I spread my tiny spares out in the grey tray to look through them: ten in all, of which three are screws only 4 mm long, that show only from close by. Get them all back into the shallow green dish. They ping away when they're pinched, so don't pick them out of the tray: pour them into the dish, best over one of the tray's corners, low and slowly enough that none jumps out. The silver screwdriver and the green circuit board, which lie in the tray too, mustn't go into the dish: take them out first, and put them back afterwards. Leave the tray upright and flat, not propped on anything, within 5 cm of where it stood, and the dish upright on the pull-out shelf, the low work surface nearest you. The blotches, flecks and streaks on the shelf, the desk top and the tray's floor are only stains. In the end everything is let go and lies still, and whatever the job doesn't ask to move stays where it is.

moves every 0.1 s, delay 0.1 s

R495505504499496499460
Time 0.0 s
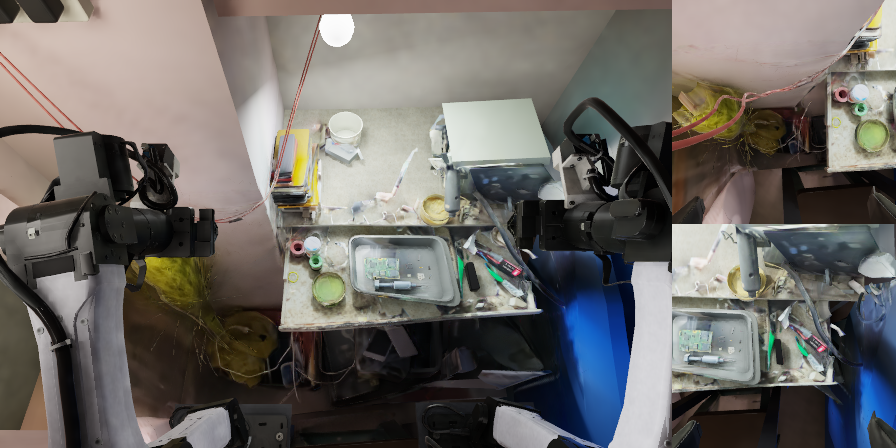C562 R577630317500587550600501499092 L441632316500590544600499501092

R490510508498492498460
R482522516495483495460
R475530523494475492474
R467541525493467489485
R462547524493461486500
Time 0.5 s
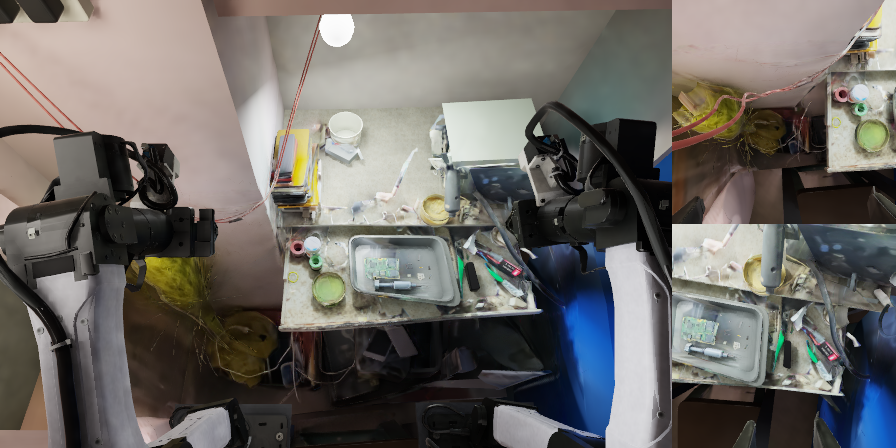C562 R570638323494590544599498517029 L441632316500590544600499501092

R456553518493456484500
R453558514493453483500
R452561506493451483500
R453561501493450483500
R457558494495451484500
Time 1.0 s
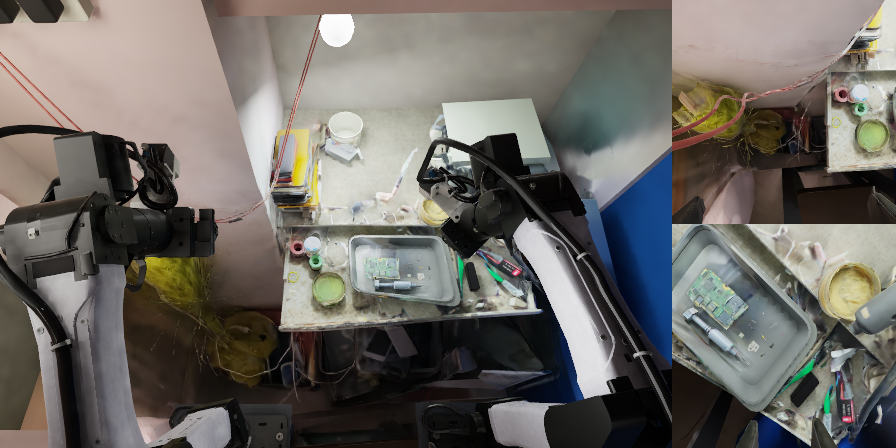C562 R549662329488595528571488569027 L441632316500590544600499501092

R460555490496453485500
R468547487497459487500
R474541487497463488500
R485528491499473491500
R492519494500480494500
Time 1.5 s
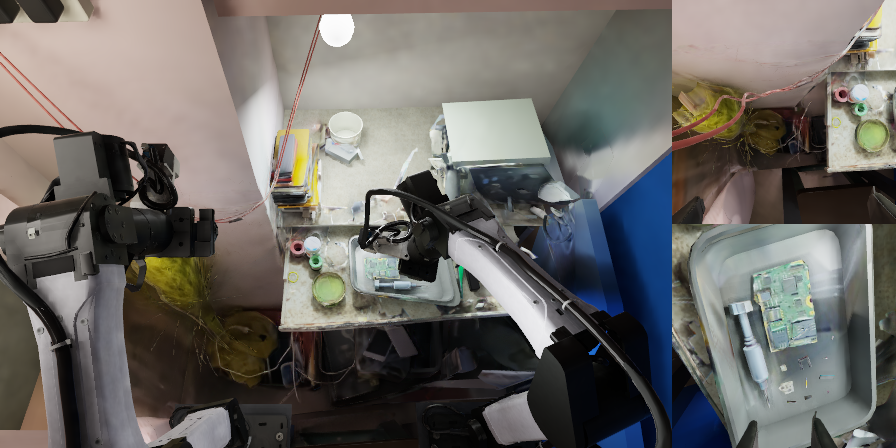C562 R533684324491598515522487597027 L441632316500590544600499501092

R497509498501488496500
R498504500501492497500
R498502501501495498500
R498502501501497499500
R498502501
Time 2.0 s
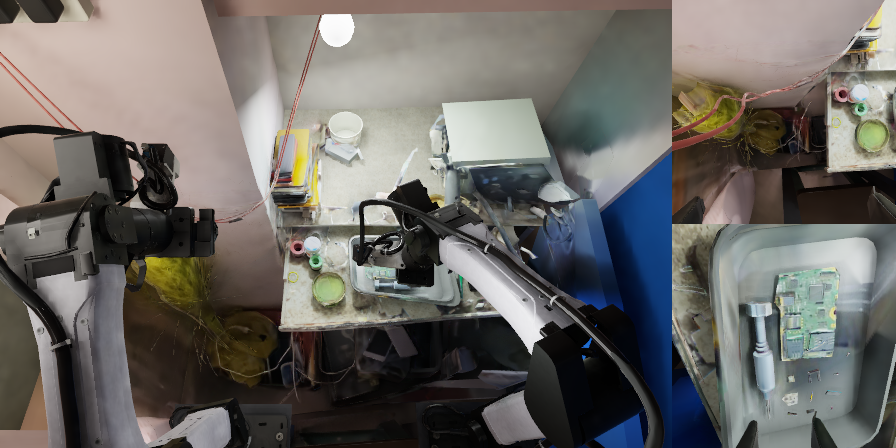C562 R532687323493599514510486599027 L441632316500590544600499501092

R498502501
R498501501
hold
hold
hold
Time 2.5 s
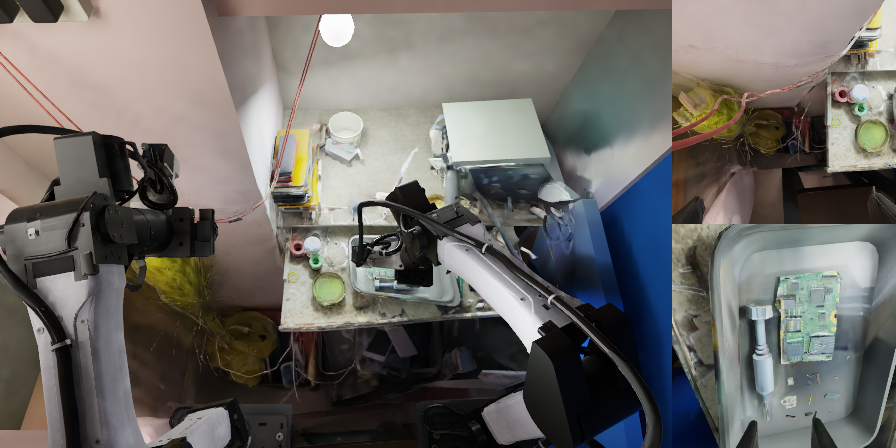C562 R531687323493599515508486599027 L441632316500590544600499501092

hold
R500506500498500499500
R500511500497500499500
R500519499494499498500
R501522497493499497500
R502524496492499497500
R502524495492499497500
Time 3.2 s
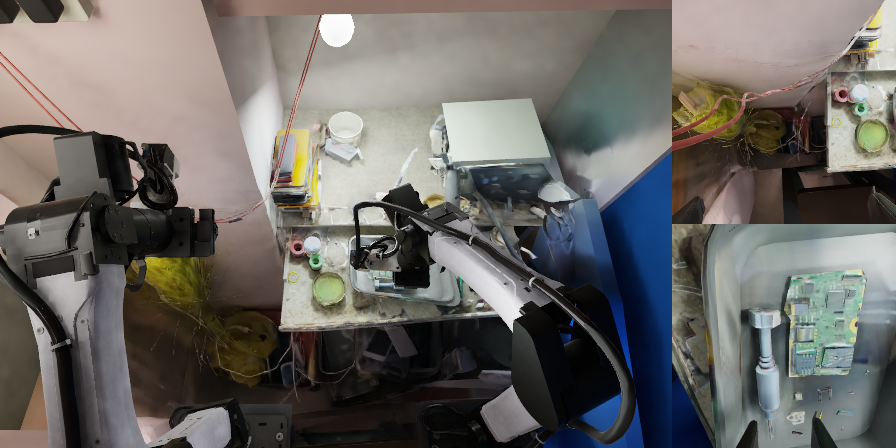C562 R532694323496600508507492599027 L441632316500590544600499501092

R502521495493500497500
R502518495493500497500
R502512496495500498500
R501508497497500499500
R501503499
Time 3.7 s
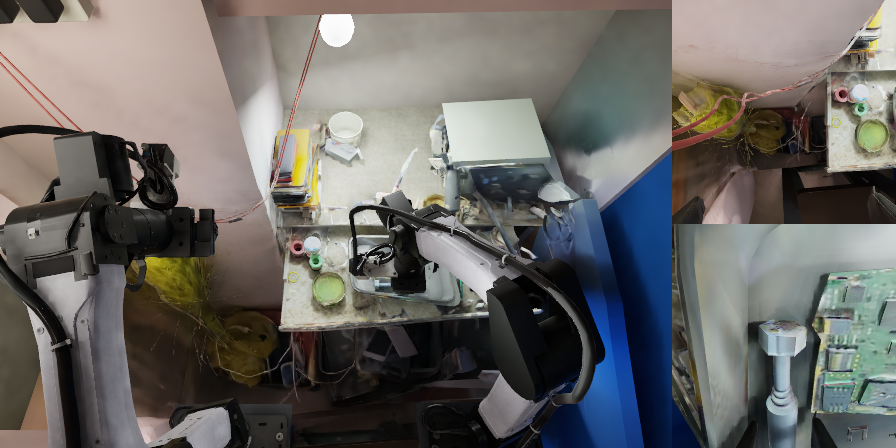C562 R532702321500600498506502600027 L441632316500590544600499501092

hold
hold
hold
R500501499500500500480
R500501499500500500480
R500500499499500500491
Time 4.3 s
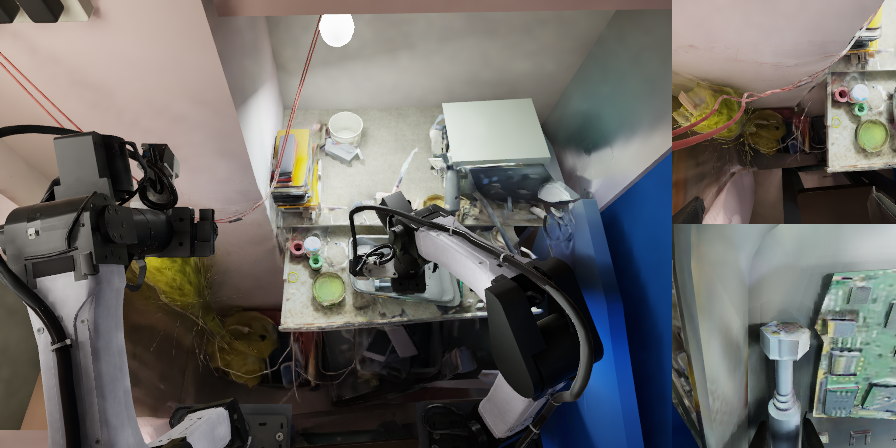C562 R532703321501600498506502600016 L441632316500590544600499501092

R500500499499500500491
R500500500500500500491
R500494502502501500490
R499488503504500501490
R498478505508500503490
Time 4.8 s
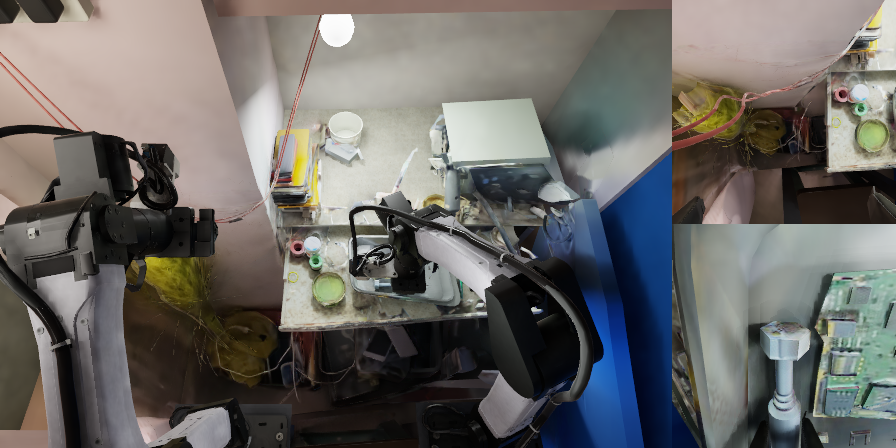C562 R532703321501600498506502600016 L441632316500590544600499501092

R497468508511501505490
R496461511513501505490
R496462513512501505490
R494467526510501504490
R492468540508501503490
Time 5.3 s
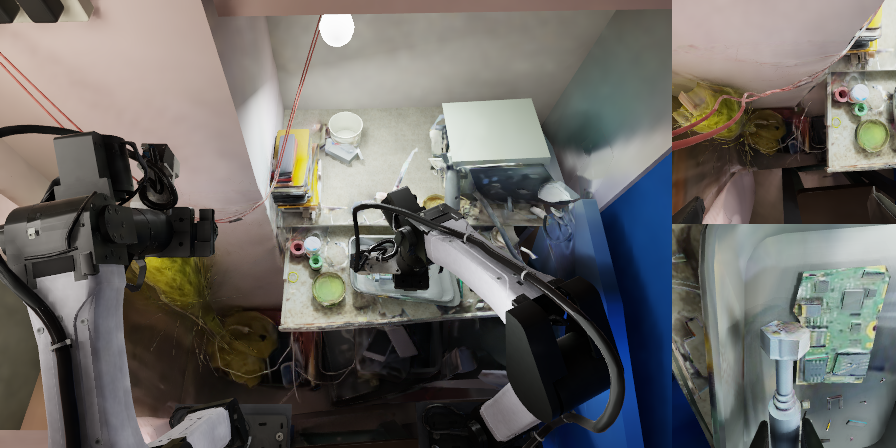C562 R532695322498600506506494600016 L441632316500590544600499501092

R489471561508501502490
R489480570505501500490
R493486577505501499490
R495485581507501499490
R499486580508501499490
